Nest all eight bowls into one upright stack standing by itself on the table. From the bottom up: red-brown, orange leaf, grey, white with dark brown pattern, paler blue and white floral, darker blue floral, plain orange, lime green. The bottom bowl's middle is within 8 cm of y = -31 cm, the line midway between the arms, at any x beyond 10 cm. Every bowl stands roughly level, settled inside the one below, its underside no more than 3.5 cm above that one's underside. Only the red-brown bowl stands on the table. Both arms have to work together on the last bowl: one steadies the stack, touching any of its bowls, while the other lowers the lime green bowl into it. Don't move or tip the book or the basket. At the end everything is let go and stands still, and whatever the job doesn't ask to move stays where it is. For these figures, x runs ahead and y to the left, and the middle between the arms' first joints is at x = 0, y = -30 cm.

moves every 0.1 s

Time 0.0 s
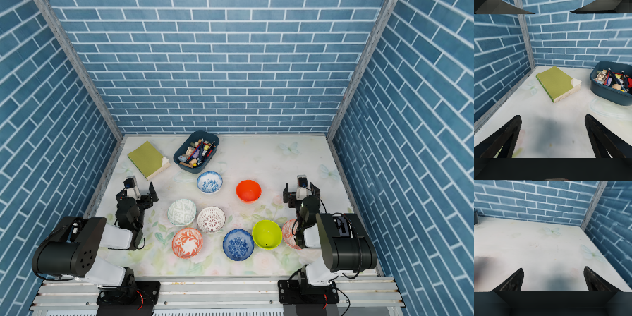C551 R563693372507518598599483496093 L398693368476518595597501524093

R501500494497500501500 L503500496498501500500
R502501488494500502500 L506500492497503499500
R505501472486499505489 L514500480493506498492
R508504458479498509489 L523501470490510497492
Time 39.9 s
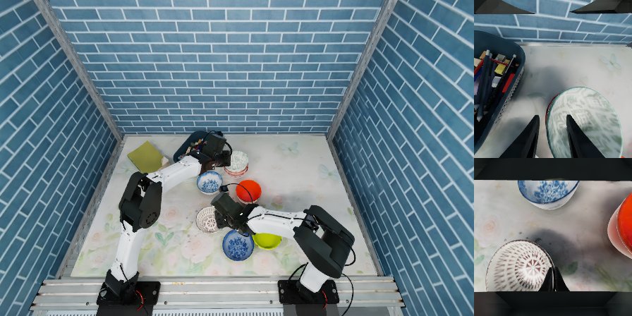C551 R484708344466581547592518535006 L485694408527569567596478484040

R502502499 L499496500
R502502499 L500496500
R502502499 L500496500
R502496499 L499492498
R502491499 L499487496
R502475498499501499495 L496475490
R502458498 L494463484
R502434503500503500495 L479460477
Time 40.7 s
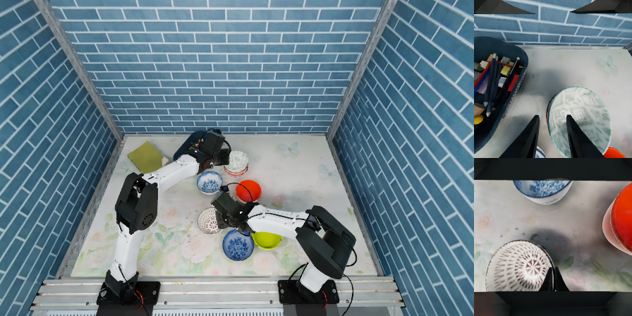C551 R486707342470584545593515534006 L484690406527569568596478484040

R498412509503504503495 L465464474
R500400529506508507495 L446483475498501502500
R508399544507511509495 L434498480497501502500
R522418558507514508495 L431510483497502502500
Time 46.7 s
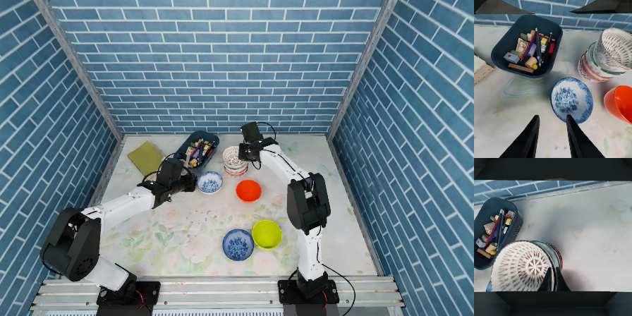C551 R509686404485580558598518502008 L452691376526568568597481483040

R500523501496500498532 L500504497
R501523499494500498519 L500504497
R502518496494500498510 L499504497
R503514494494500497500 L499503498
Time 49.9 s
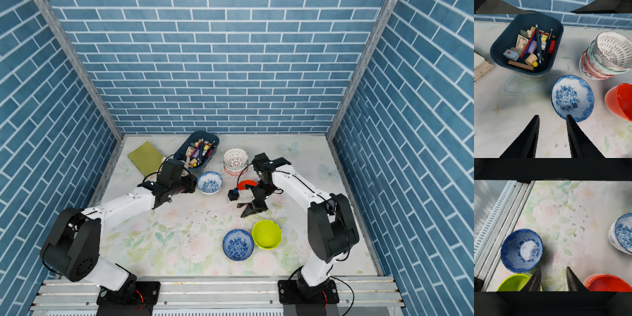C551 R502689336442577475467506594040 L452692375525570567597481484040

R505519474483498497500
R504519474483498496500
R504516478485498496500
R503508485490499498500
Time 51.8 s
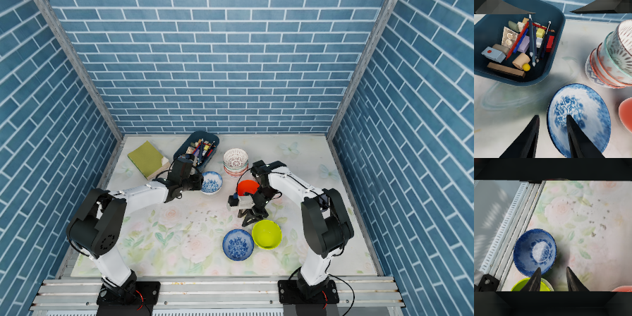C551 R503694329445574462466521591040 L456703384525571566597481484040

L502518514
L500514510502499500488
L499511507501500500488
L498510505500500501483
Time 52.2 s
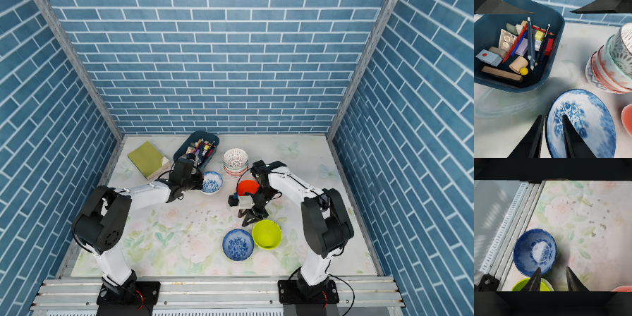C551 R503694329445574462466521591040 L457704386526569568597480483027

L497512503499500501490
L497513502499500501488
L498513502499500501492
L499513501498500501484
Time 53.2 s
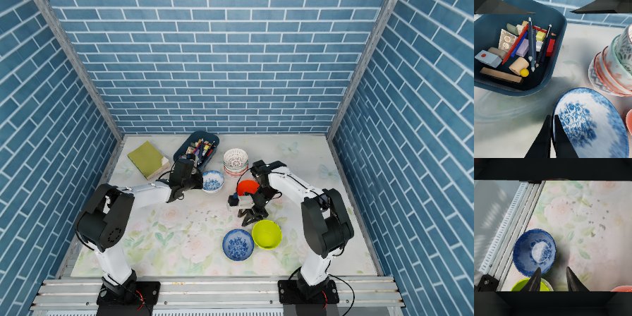C551 R503694330445574462466521592040 L457706388526568568597480484006

L499463497497500501495
L499440497
L499416498
L502396502505500498495
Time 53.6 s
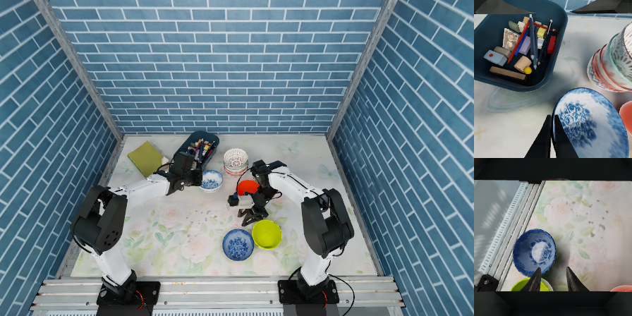C551 R503694330445574462466521592040 L456697386523575562597483485006

L504388504508500496495
L510403504507500497495
L516423501504500498495
L525447503
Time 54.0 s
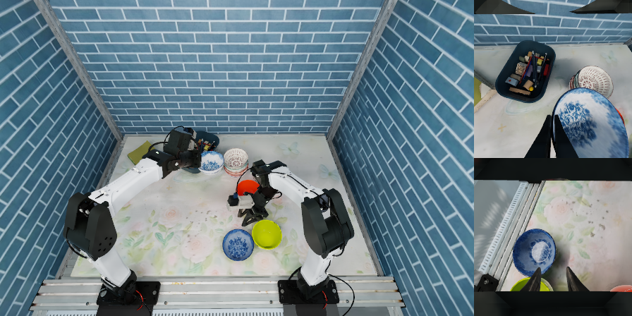C551 R503694330445574462466521592040 L458674390524571566597482484006

L535464506
L541482510
L541490512500497498495
L538488513502496497495
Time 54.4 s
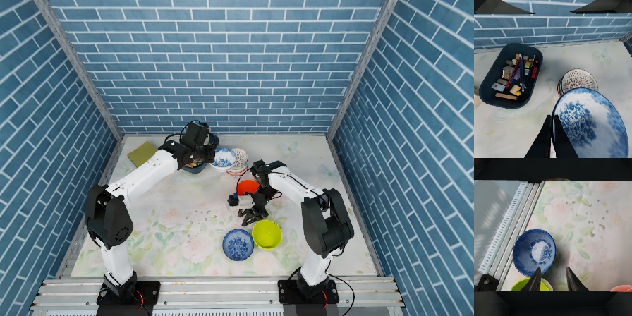C551 R503694330445574462466521592040 L471671392525574563597484481006

L537481515504495496495
L529475513506495495495
L522473511507496495495
L511473506506496495495
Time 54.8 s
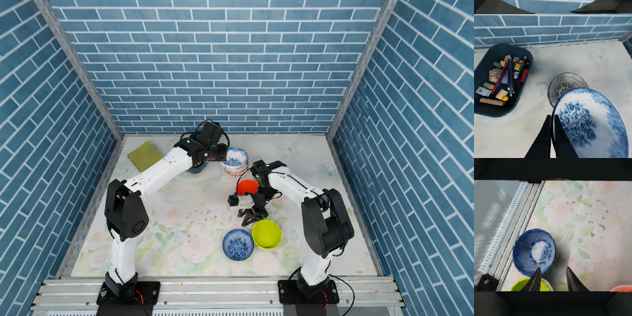C551 R503694330445574462466521592040 L481673396524574562597485481006

L505473505506496495495
L504473505506496495495
L504473504506497495495
L504473504506497495495
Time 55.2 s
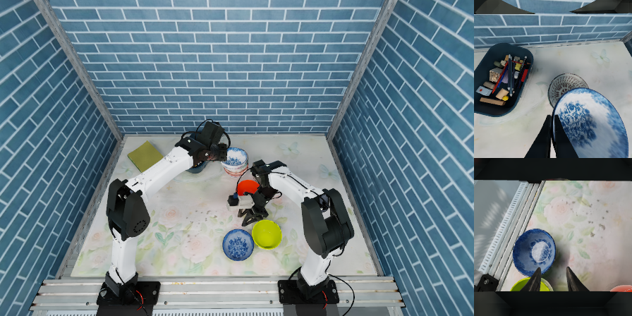C551 R503694330445574462466521592040 L482673396523575562597485483006

L504473504506497495495
L504475504506498495495
L504481502505499496495
L502488501503499497495
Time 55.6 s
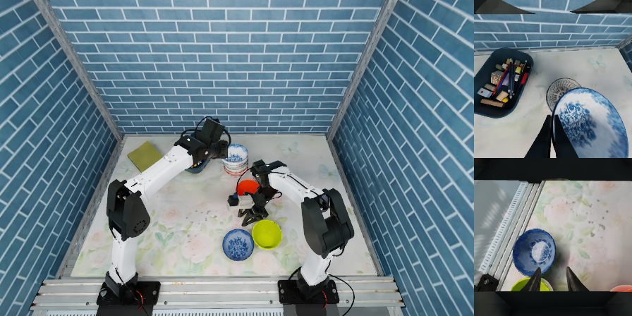C551 R503694330445574462466521592040 L483669397523572565597483484006

L501489500503500498495
L501489501503500498495
L500490501
L500491500
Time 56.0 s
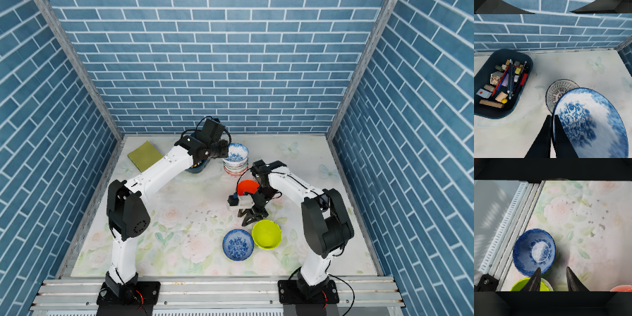C551 R503694330445574462466521592040 L483669397524571566597482485006

L500492499
L499493498
L499496498
hold
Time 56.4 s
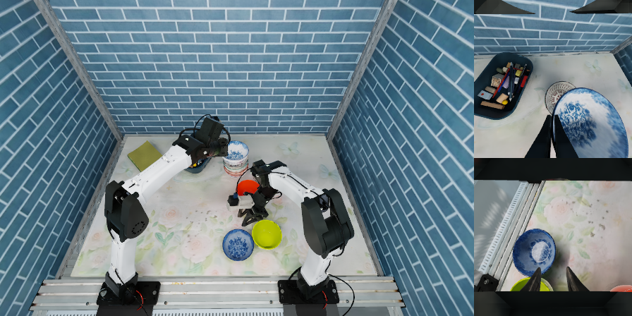C551 R503694330445574462466521592040 L483666397525569568597481484006

L500504499
L500506500
L500506499
L500506499
L500506499
L499506500
L499506500
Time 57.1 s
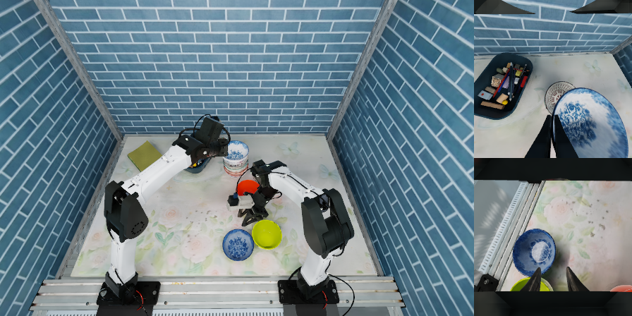C551 R503694330445574462466521592040 L483666397525569568597481484006

L499505500
L500504500
L500503500
L500502501
L500502500
R498502498 L501503505
R495504496 L501504510
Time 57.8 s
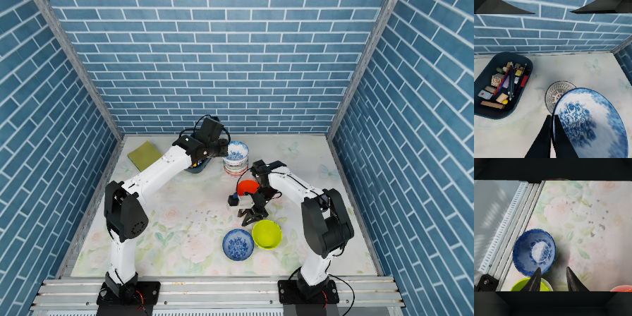C551 R502694330445574463465520592040 L483666397525570567597481484006

R487511491 L503509522501500500495
R481517487 L506514533502500499495
R480526484 L505528534
R481531487 L503537533
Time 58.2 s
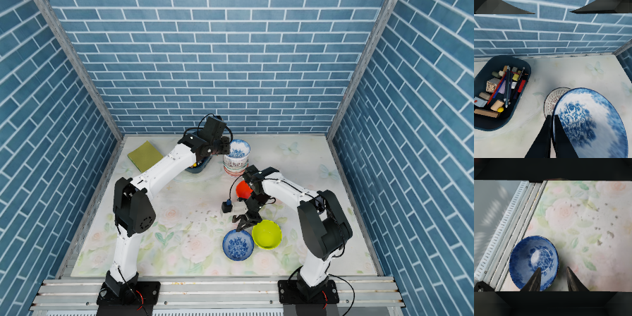C551 R497698325446575461463520591040 L485671404524569568597481484006

R486531493499503501500 L502538522
R489531498500503501500 L503536514502501498495
R492527500 L503532509
R494525499 L503525508502501498495
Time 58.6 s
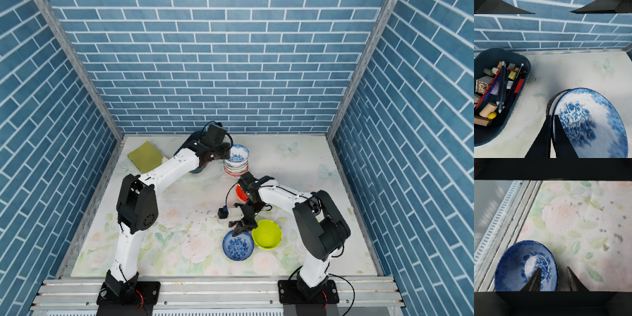C551 R494705324445575464464518592040 L484681407524569568597482485006

R497520498497501500488 L504516508502501497495
R499516498497501499488 L504517505
R501513497497501499483 L503515504
R501512496496501499490 L503513502
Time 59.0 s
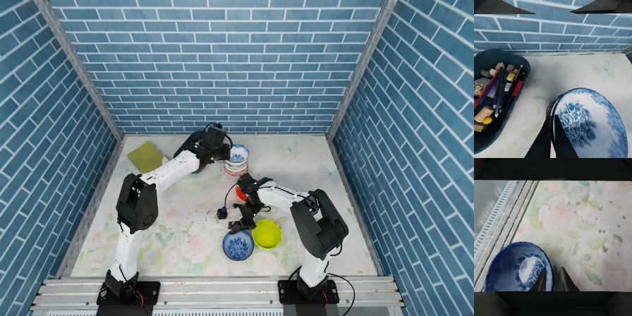C551 R493706325444575465465517592021 L484683408524567570597481485006

R502512495496501498488 L503511502
R502512494496501498492 L502510502
R502510495496500499484 L502508502499501499517
R501506497498500500488 L502506502499501500517
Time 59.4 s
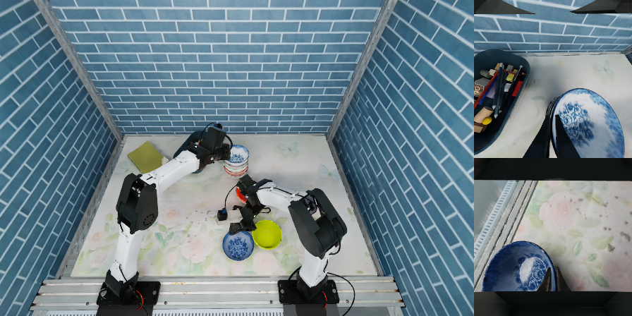C551 R493708324445575463465519592009 L485683408525566570597480484015

R500504499499500500492 L502504501499501500532
R500504499499500500492 L500505500497501501519
R501504499499500500492 L499506499497501501510
R501504499 L499507499497501502500
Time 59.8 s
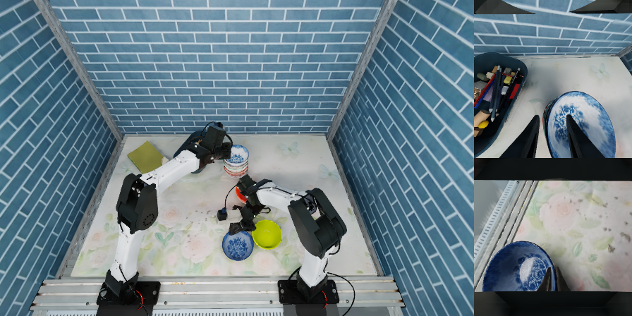C551 R493708324444574463466520592009 L486681409527565571596478483040

R502504499 L498509498496500502500
R502503499 L497510498496500502500
R502503499 L497509498496500502500
R502504499 L497510498496500502500
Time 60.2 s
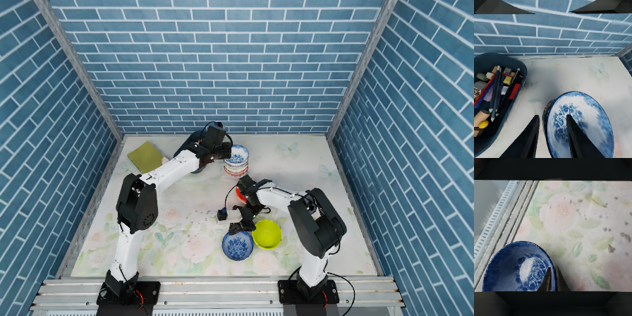C551 R493708324444574463466520592009 L486681409527565571596478483040

R502504499 L497511499497500502500
R502503500 L498511499497500502500
R502503500 L498510500
R502503500 L498507500
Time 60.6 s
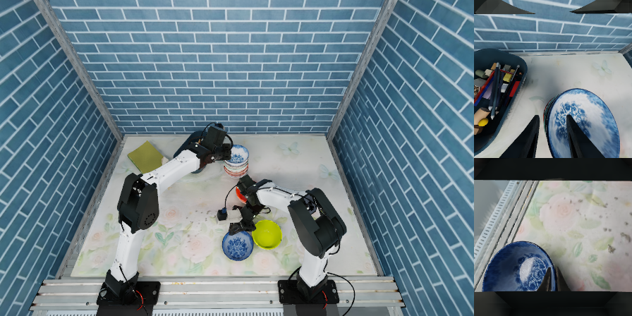C551 R493708324444574463466520592009 L486683408527567569596479483040

R502503500 L498501501
R502503500 L499497501
R502503500 L500497501
R502503500 L501497500
R502503500 L501497500
R502503500 L501497500
R502503500 L501497500
R502504500 L501497500
R502503500 L501497500
R502503500 L501497500
R503498500500501499492 L500493498
R503492500500502499492 L499488496
R504474501500505499492 L497475490
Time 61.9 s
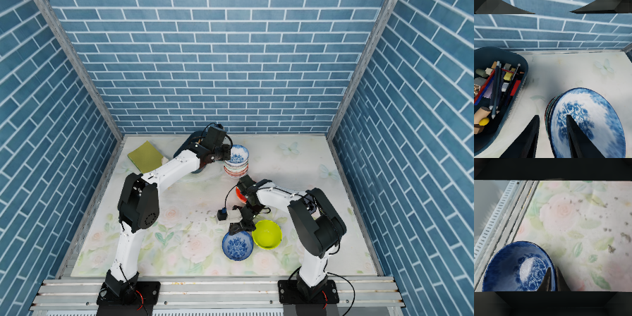C551 R493708323444574463466520592009 L485685408526569568597480484040

R506457502500509499492 L495462483
R508432508501516499492 L487453470507504499500
R508411514502521500492 L480445461513507498500
R509409528502528501492 L478464457520512497510
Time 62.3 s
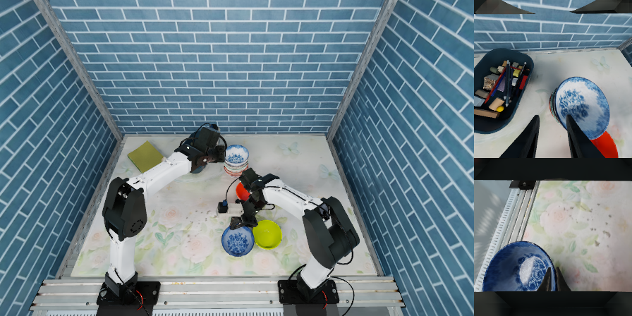C551 R494694326441575472478519596009 L479676399528566570596481480042

R513418535500533501492 L484484464526516496510
R517439540497537500492 L498514475529519496511
R517451544496538499492 L506531485531520495506
R515456549498539500492 L516536494533521494509
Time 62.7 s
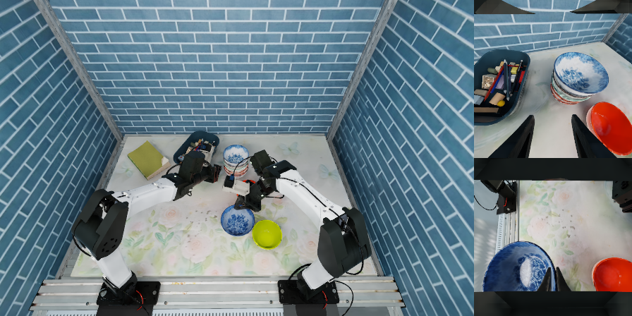C551 R498680339436576490512522597009 L475688387541553575591487460056

R514455553501539501492 L522533498536521492506
R513455558504539503492 L524527502534519492507
R513455561505540503492 L521523499531517492500
R513454564506540503492 L515503499526513492500
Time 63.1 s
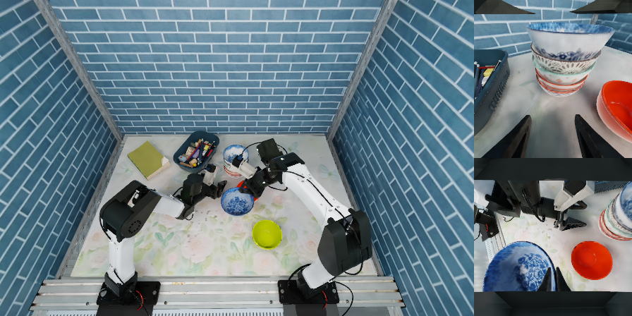C551 R503674353439579511546523585009 L481707386556535575582494442064

R512455566507540503492 L511490500523510493500
R513455567507541503492 L506483500517506494500
R515455567508541503492 L503486498511504496500
R516458569509542503492 L500494497505502498500
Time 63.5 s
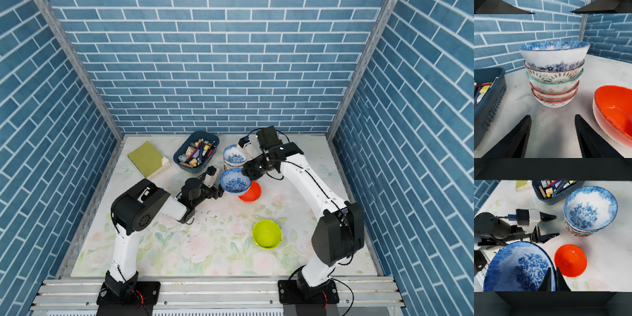C551 R505669370450581531574522563009 L483703387562519576578500437064

R517461570510542503492 L499500496
R516468569510541503492 L498504496
R515472568511539503492 L498505496
R513473556512532503492 L498505496
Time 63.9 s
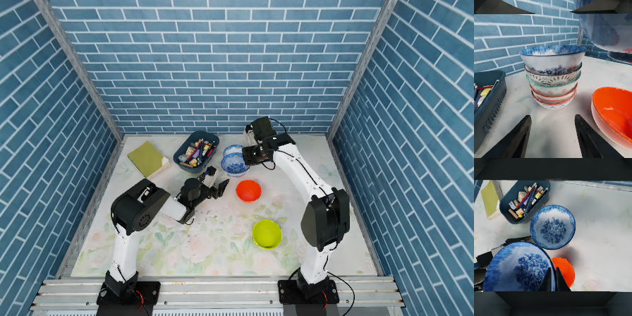C551 R509671386467583545592519533009 L483702386562517576577500437064

R510470545513525504492 L498506497
R508465531513517504492 L499504499
R506463526514512504492 L499503500
R506465523514509503492 L500502500
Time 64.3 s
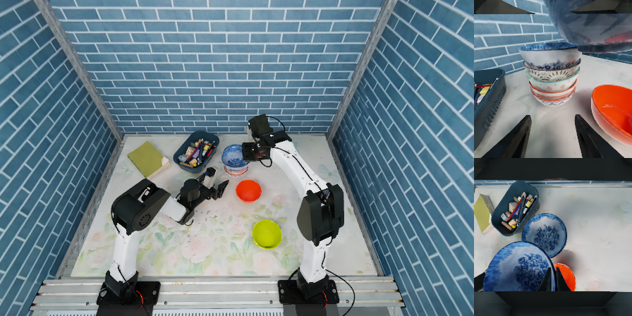C551 R509671390471583547595520522009 L483703386563518576577500436064

R506466522514508502492
R506466522514507501492
R506466522514507501492
R505469520513505501492
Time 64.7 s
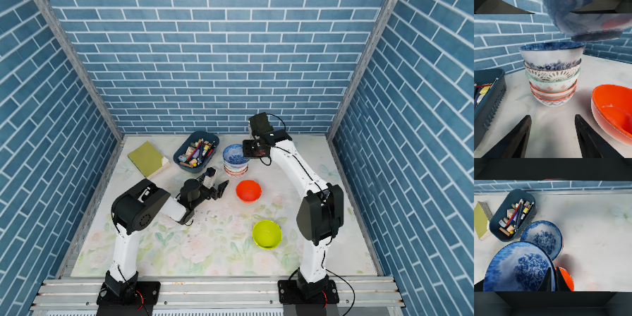C551 R511668394475581554597518518009 L483703386563518576577500436064

R501476512510502503492
R498484505505500503492
R499490500502499502492
R499492497
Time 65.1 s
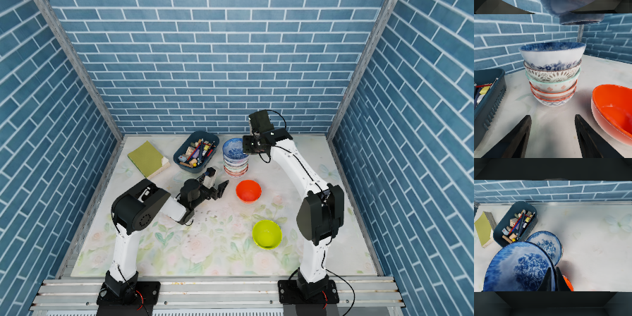C551 R511665397475577559597518518009 L483703386563518576577500436064

R500494497
R500495497
R500496497
R500496496
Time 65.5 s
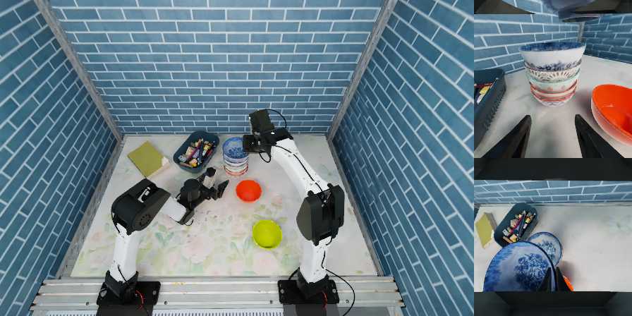C551 R511664397475577559597518518009 L483703386563518576577500436064

R500497496
R500498496
R500498497
R500498498
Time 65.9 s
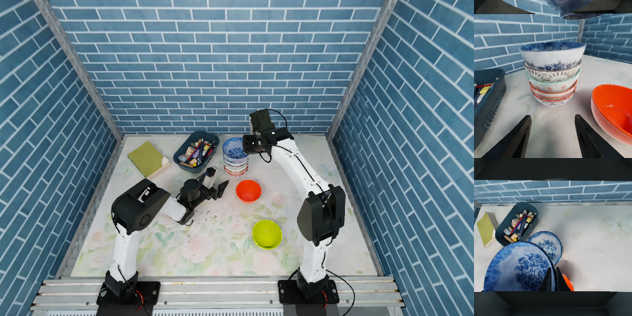C551 R511664396474577559597518518009 L483703386563518576577500436064

hold
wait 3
R499502505
R499503510
R497508522500500501492
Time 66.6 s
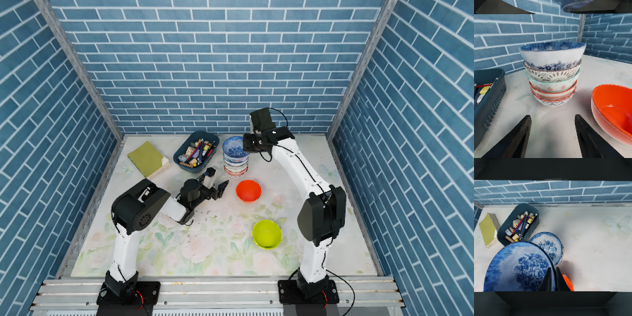C551 R511661397473575560596519518009 L483703386563518576577500436064

R495517534
R493538536
R493556532495499499492
R494560519495499499492
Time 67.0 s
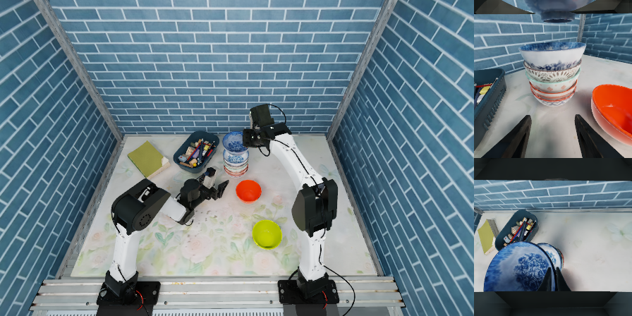C551 R510666406473575560596520518009 L483703386563518576577500436064

R495556512
R496549508
R496540508
R496531509
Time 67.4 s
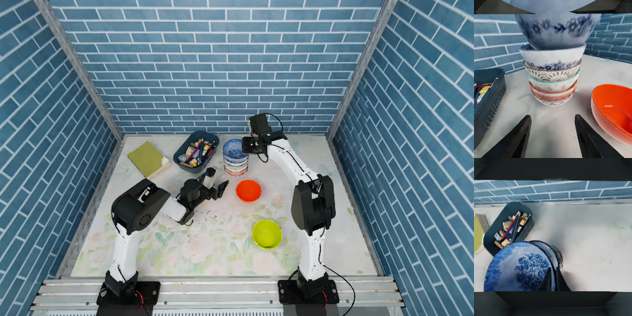C551 R510676406473577558596521517009 L483703386563518576577500436064

R496527508
R497525506
R498524505
R498521504
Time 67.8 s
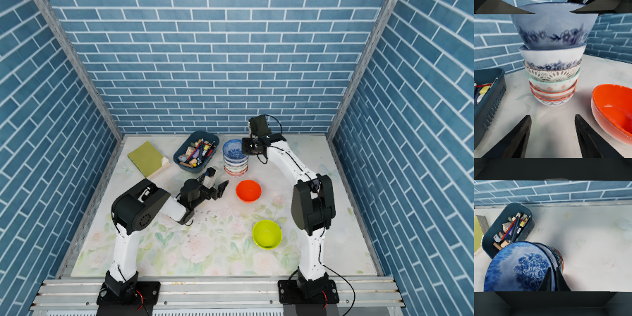C551 R510678407472575560596521518009 L483703386563518576577500436064

R498519504
R498519503498499499514
R499518502498499499514
R499515502498500499530
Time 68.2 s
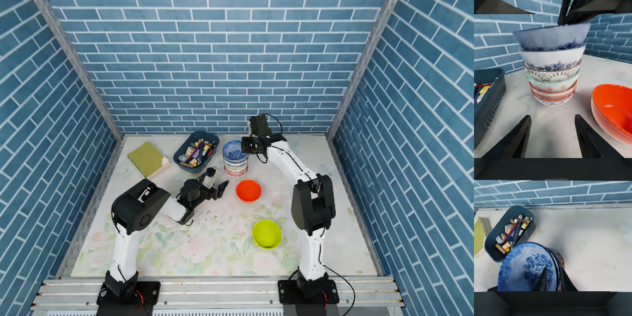C551 R509677408471574561596522519025 L483703386563518576577500436064

R500516500496500498519
R502512497496500497510
R503508495496500497500
R506498488495500497500
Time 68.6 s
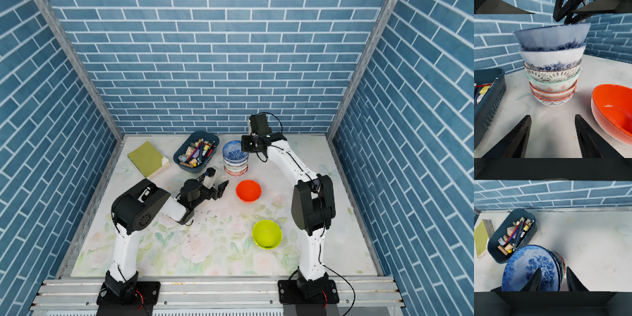C551 R509675409471573562596522519039 L483703386563518576577500436064

R509487482494500497500
R515480466496502496500
R520479453497504496500
R525504438497507495500
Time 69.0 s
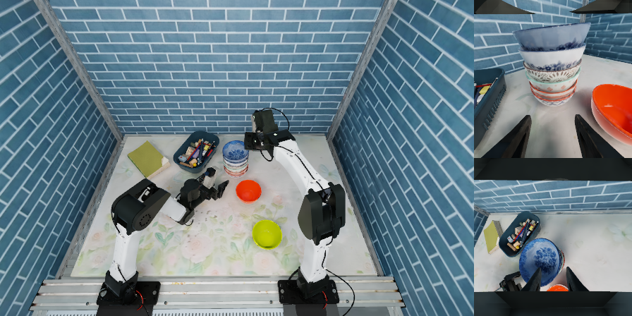C551 R512662400470570565595523519039 L483703386563518576577500436064

R526532432496509493500
R524561436496511492500
R519571445498511493500
R519570454500511494500
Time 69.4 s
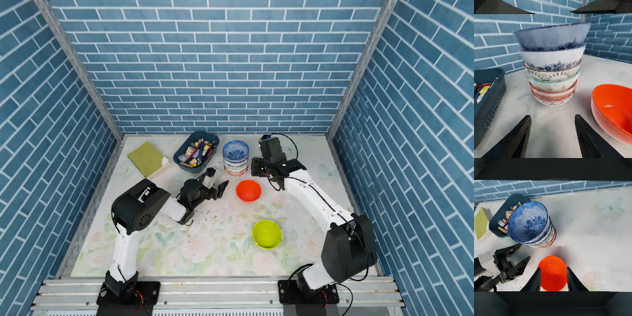C551 R519674376478573565597519512039 L483703386563518576577500436064

R519564460503511495500
R517552467504511496500
R515546472504510496500
R512534482503509497500
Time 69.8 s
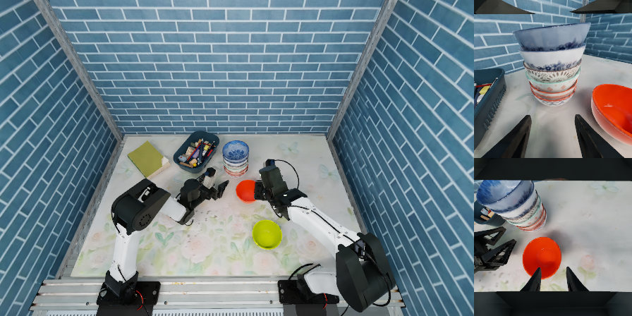C551 R523688364483571568598517507039 L483703386563518576577500436064

R510529488502507497500
R508522494501506496500
R507519495499504496500
R506519495498503495500
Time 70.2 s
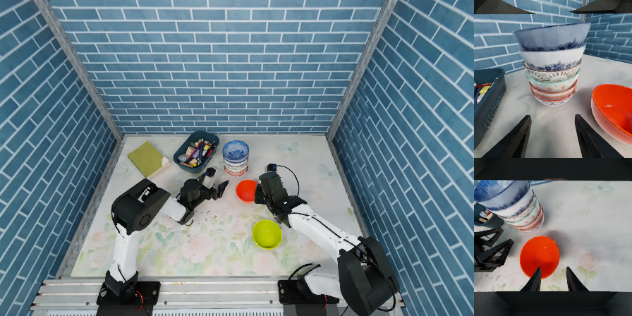C551 R524689363485568572598518504039 L483703386563518576577500436064

R507520494497503495500
R507522493496503495500
R507523493495503495500
R506520493495502495500
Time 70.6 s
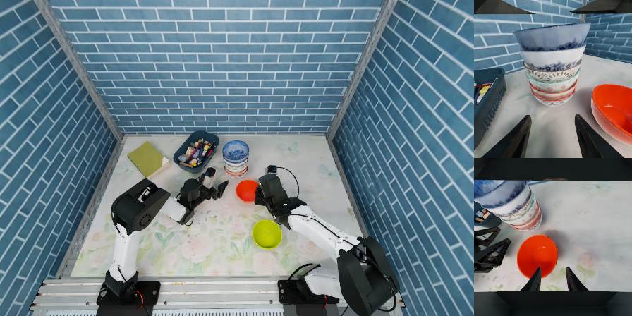C551 R525691362486568572599516503039 L483703386563518576577500436064

R504514496496501496500
R502510497497501497500
R502507498
R501505498
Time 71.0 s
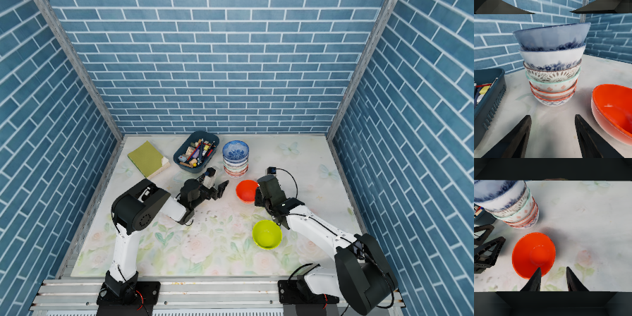C551 R526693362489570571599514501039 L483703386563518576577500436064

R501503498
R501502498
R500502499
hold
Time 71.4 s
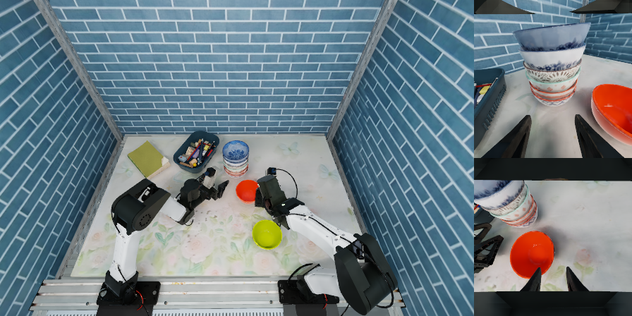C551 R526694361490571570599513501039 L483703386563518576577500436064

hold
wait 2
R499502505
R498504511
R495510524
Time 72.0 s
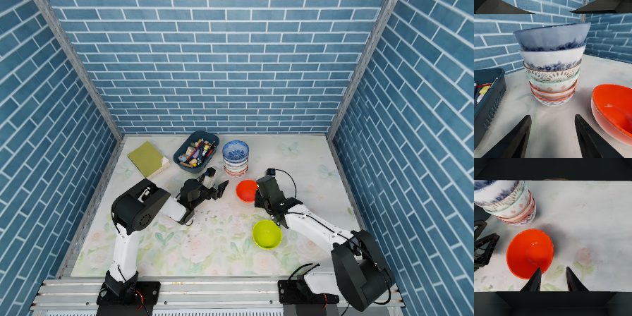C551 R526696361491572569599512501039 L483703386563518576577500436064

R491511536502499502500
R490512538505499503500
R489510535507498504500
R490504528508497505500
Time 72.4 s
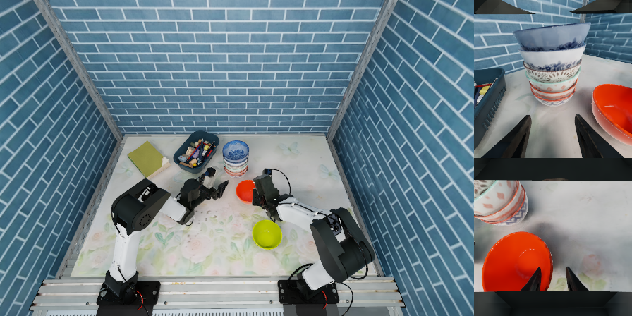C551 R525706367493575565600510499039 L483703386563518576577500436064

R492502522507497504500
R495498516506498503489
R496496511505498503489
R497495508504498502483
